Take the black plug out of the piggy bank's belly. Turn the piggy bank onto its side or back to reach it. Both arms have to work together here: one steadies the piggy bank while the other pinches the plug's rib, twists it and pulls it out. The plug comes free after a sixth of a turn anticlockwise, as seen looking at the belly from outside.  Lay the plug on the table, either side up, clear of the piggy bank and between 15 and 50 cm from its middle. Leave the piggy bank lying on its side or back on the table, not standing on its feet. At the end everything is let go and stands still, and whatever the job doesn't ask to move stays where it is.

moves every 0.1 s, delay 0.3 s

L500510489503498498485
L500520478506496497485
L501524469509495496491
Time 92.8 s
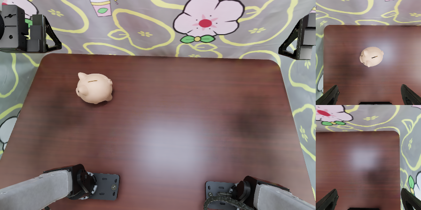C567 R573567307499589546600504495093 L438568314503590544600499496093

L501520472514493494484
L502520480516493493485
L502524485516493492491
L503528492516493491484
L503530497518493491484
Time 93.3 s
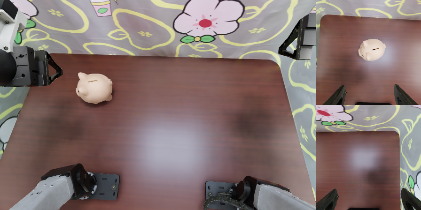C567 R573567307499589546600504495093 L438580301502587550600496503065

L504527502518494491491
L504526511519495491500
L504523519520495491500
L504523523519495491500
L503510520516496494500
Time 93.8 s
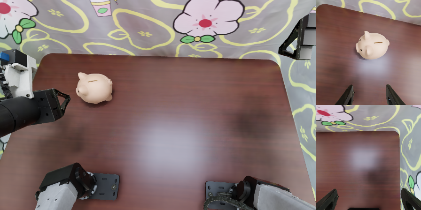C567 R573567307499589546600504495093 L438596295503577564598486512049

L502500523515497495500
L501497524514498496500
L502501522512499496500
L503502519510499496500
L503499517509500497500
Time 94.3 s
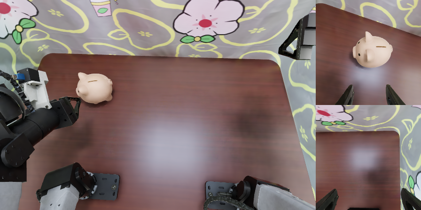C567 R573567307499589546600504495093 L439607300504568573596477516049

L502498516508500497500
L501498514507499498500
L502499512507499498500
L502499511507500498500
L500499510506499498500
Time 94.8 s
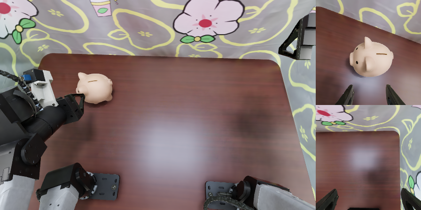C567 R573567307499589546600504495093 L439611305505563577595473516049

L499496509505499499500
L500495507504500499500
L500494505504500500500
L501495504503500500500
L501496503
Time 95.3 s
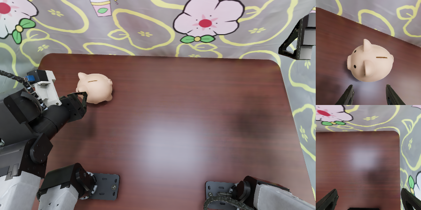C567 R573567307499589546600504495093 L439612307505560580594471516049

L501496503
L500497502
L500498501
hold
hold
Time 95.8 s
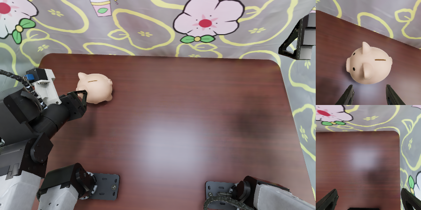C567 R573567307499589546600504495093 L440611308505559581594471515049

hold
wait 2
L499505505
L499508509
L499509511
L499507511
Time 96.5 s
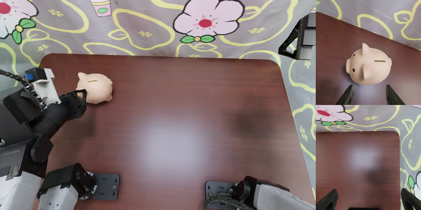C567 R573567307499589546600504495093 L440611308505558581594471515049

L499503511
L499502511
L499502510
L499502509
L499501507
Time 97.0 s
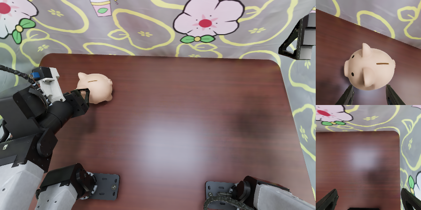C567 R573567307499589546600504495093 L440615311506559580594471515049

L499501506
L499501505501499500492
L499501504501499500492
L499501503501499500487
L499501502500499500491
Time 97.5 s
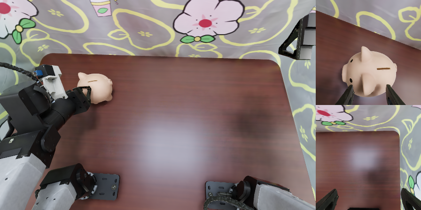C567 R573567307499589546600504495093 L440616314506558581594470515044

L499501501500499500462
L499500501500500500467
L499500501500500500482
L499500501500500500482
L500500500500500500482
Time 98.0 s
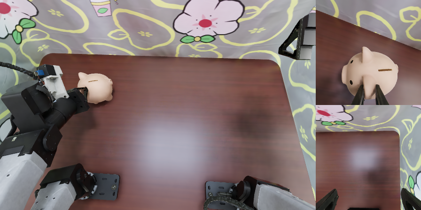C567 R573567307499589546600504495093 L440617314505559581594470515019

hold
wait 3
L501494501494498495490
L502487503488495490490
L504483505483493485490
L505481506482492483490
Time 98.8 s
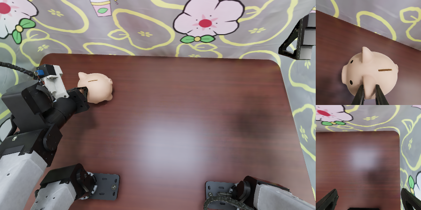C567 R573567307499589546600504495093 L440617314505559581594470516019

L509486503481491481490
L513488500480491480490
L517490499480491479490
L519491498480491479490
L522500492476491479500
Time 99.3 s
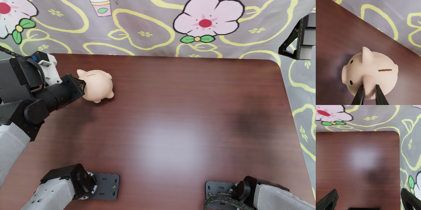C567 R573567307499589546600504495093 L440612317510574566585459533019

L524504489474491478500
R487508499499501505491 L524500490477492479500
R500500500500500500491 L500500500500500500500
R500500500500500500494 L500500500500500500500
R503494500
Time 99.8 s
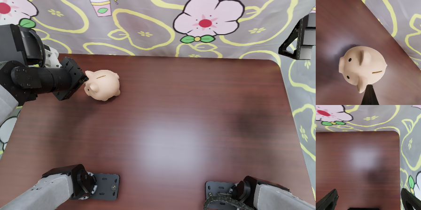C567 R573568307498589545600504495087 L447609320521584550570451552000

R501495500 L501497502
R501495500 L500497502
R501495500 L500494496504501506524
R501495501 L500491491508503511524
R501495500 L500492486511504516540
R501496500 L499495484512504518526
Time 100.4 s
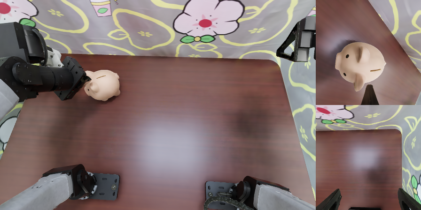C567 R572569307498590544600505495084 L447609319521584551571451551006

R501498500 L497501487512504519515
L495504491511503519500
L494504496509502516500
L494503499508501514500
L494503500508501513500
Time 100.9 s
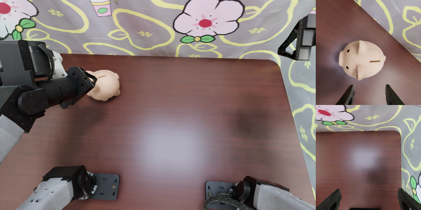C567 R572568307498589546600504495084 L449608313509578562582459539048

L495504499508501513500
L495504499508501512500
L495501501506501509500
L495498502504500506500
L496496503503500504500
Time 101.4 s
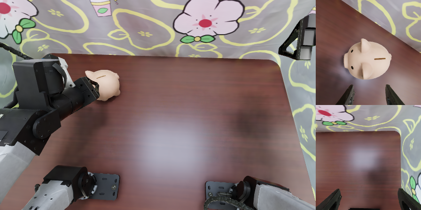C567 R573568307498589546600504496084 L449611312501573568589468533048

L498497502502500503500
L498498501
hold
hold
hold
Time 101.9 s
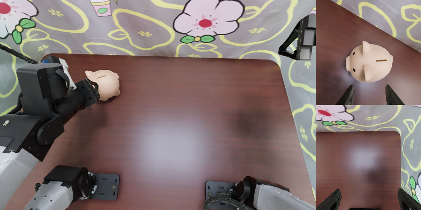C567 R573568307498589546600504496084 L448611312498571571590470533048

hold
hold
hold
L501505504
L501508508500499500500
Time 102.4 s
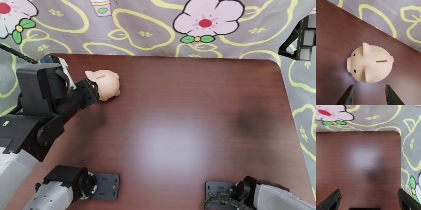C567 R572568307498589546600504496084 L447611312497570571590471532048

L501509509
L501507509
L500506509
L500505509
L500504510
L501504508
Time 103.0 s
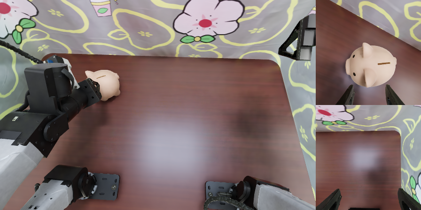C567 R572568307498589546600504496084 L447614314496571571590473533048

L501503506
L501502504
L500502503501499499493
L500503503500499500493
L500504502500499500487
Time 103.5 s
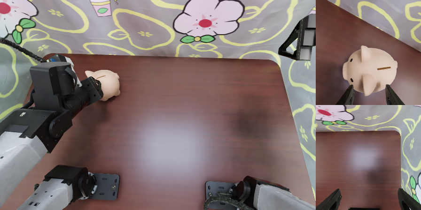C567 R572568307498589545600504496084 L448615317496570571590472532048

L500503502500499499491
L500502501500499499462
L500502501499500499467
L500501501499500499485
L501502501499500499485
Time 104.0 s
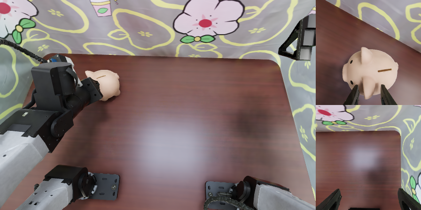C567 R572568307498589545600504496084 L447616317495569572590472532016

L502502500499500499485
L501502500
hold
hold
L501501499
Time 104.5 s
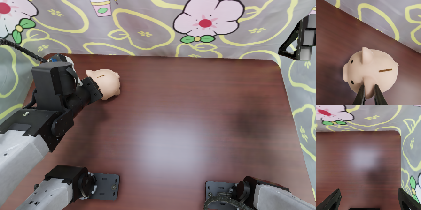C567 R572568307498589545600504496084 L447616318495569572590472533016

L501501498
L501501498
L501501498
L501501498
hold
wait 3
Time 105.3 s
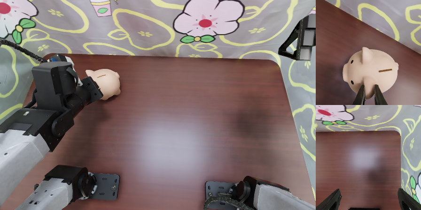C567 R573568307498589545600504496084 L447616318495569572590471533016

hold
L500501499499501500514
L500501499499501500510
L500501500500501500508
L500496504
L500494505504500500500
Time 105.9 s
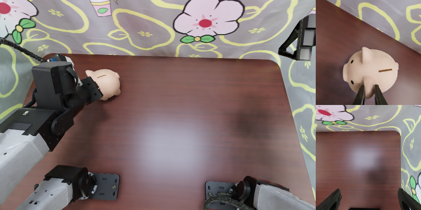C567 R573568307498589545600504496084 L447617317495571570590472534026

L500494505504500500500
L500495507504500500500
L500496508503500500500
L500498506
L500499504
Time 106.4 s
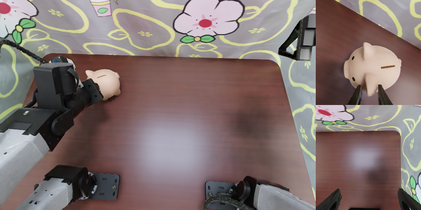C567 R573568307498589545600504496084 L447617317496571570590472533026

L499497504502500500475
L499497503502500500475
L499498502501499500482
L499498502501499500482
L499498502501499500482
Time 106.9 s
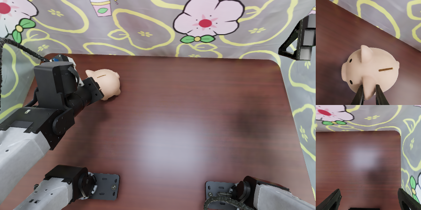C567 R573568307498589545600504496084 L448617318497571571590472532019

L499498502
L499498502
L499498502
L499498501
L499498501
L499498501
L499498501
L499498501
L499498501
L499498501
L499498501
L499498501
L500498501
L500498501
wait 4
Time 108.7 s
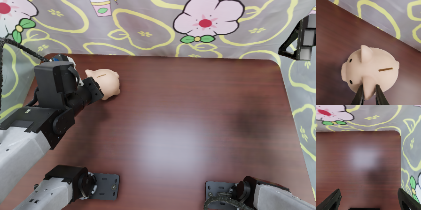C567 R573568307498589545600504496084 L448617318496570571590472533019

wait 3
L501497500
L502493500
L503490499
L503490498
L501494496
L501499496
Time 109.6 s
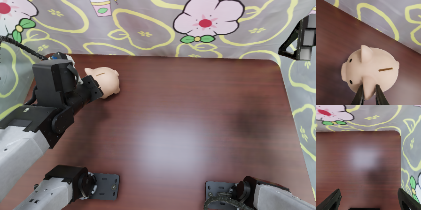C567 R573568307498589545600504496084 L448614319496569572590471533019

L501502495
L501502496
L501502496
L501501497
L501501498
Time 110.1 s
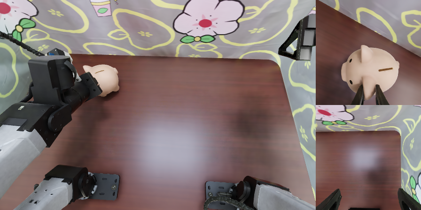C567 R573568307498589545600504496084 L448613319496569572590471533019

hold
hold
hold
hold
R500500500500500500460 L500494501495498494490
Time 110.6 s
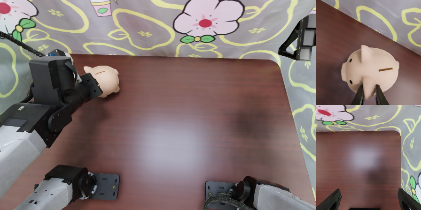C567 R573568307498589545600504496084 L448613319496570571590472533019

R500500500500500500460 L501487502490495489490
R500500500500500500460 L505485503486494484490
R500500500500500500464 L507491501483493481490
R500500500500500500473 L510502494479493479490
R500500500500500500492 L513508490476494477490
R489510499499500506500 L516508489477494478490
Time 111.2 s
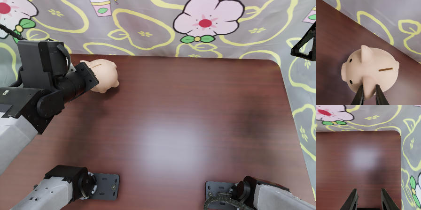C567 R573568307498589545600504496017 L448605322498574567585465541019

R478521498498501511500 L517507489479494479490
R473525498497501514500 L516508488483495482490
R467524498498501517500 L516509488483495482490
R463521501501501519500 L517509488482495481490
R466517501501501517500 L516507491484495483490
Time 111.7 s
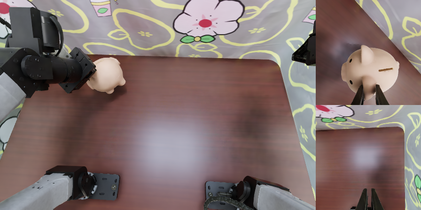C567 R570574306493591540599510494008 L452604322511586550572458555019

R464518501501501518500 L518507491483495482490
R463518503501501520500 L520508489482494481490
R468516502501501517500 L517508489484495483490
R466516503500501519500 L519509488483495482490
R463517504501501521500 L521509487481494481490
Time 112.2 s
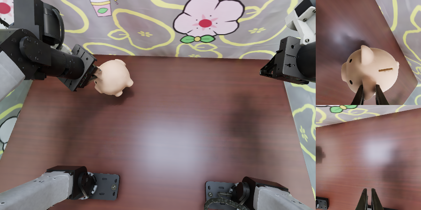C567 R558584305476590537595529491008 L456605321523589539560456567019

R469513503501500518500 L518507490484495483490
R466514503501501520500 L520508488482494481490
R464513505501501521500 L522509487481494479490
R458519504499501525500 L525510486478493477490
R457519504499501526500 L526511486477492476490
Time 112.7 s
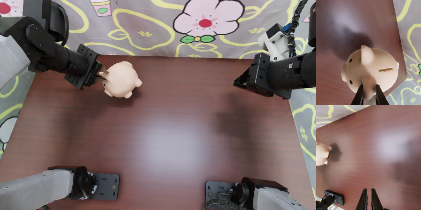C567 R547594304458584534586549486008 L462607320536589527547458578019

R458515507500501527500 L526510485477492475490
R458513508500501528500 L526509485477491474490
R459510510500501528500 L525509485476491473490
R460510510499501528500 L525510484475491473490
R461509511499500528500 L523511483475491472490
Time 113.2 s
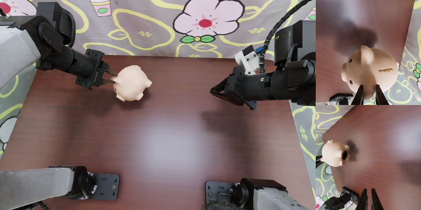C567 R535605304439573531570568480008 L468610319551584516532464588019

R463507511500500528500 L521511482475492473490
R472500509501500522500 L517508483479493478490
R475496509502500520500 L515506485480494479490
R477493509503499519500 L513505485481494479490
R477497507501499518500 L512506485481494479490
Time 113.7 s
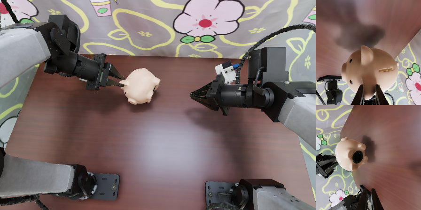C567 R523613305421554529547583472008 L474614318568573506516477596019

R481498504501498514500 L511505484483495482490
R484495504502498513500 L510502485484496483490
R485493504503498512500 L509501486485496483490
R486496501502498512500 L508502486484495483490
R485497500501498511500 L507502485484495484490
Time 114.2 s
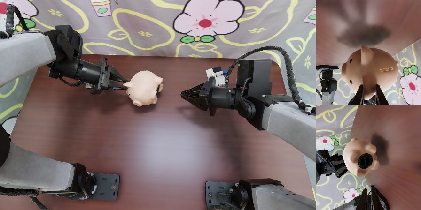C567 R518614308414541531532590470008 L476616317576565503509485598019

R486496500501498511500 L508501485484496484490
R486496501502497510500 L508501486484496484490
R489495500502497508500 L507500486485496485490
R492493498503497506500 L507498485487497487490
R494493497503497504500 L507497485488497488490
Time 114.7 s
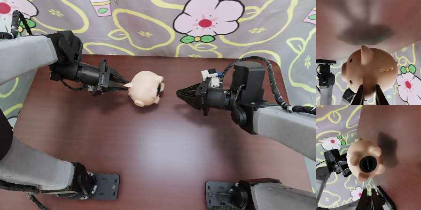C567 R514616310411532531521592467008 L476618317581558501505491599019

R494495495503497503500 L507497485488498489490
R495497495502497502500 L506498485488498489490
R495498494501497501500 L506497487489498491490
R496499495501497501500 L505496490492498493490
R497499497 L504495494496499495490
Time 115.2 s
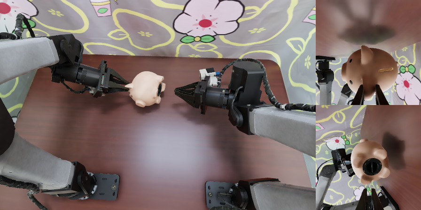C567 R513615311409528532518593469008 L476618316584554500503495600019

R499499498 L502496497498499497490
L501497499
hold
hold
hold
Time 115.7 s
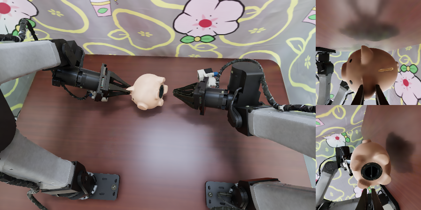C567 R512614309408527529517594470008 L478617313587549498502502600019

hold
R495503502501499501500
R490505504501498502500
R487507506501497503500
R487504507501498503500
R490500508502498503500
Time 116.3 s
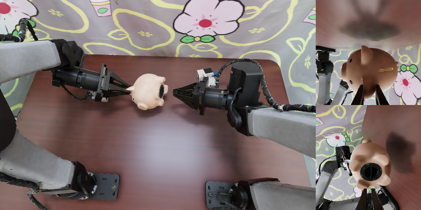C567 R511615309408526528517594471008 L478617313587548498501503600019

R493495508503499503500
R494495509503500502500
R493495509503500502500
R491496509
R491497510
